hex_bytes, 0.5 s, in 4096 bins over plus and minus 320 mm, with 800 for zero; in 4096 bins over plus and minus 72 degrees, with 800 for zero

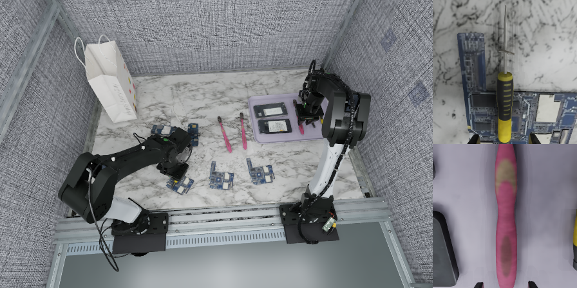R 362 858 573, 0 100 -3, 100 0 5, 30. L -172 860 333, 1 100 2, 89 0 -46, 33. Camera 902, -2 88 48, 100 2 0

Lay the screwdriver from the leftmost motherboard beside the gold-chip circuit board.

8ED9407B67FB740728ABA79F7F485E80879D7FAA29
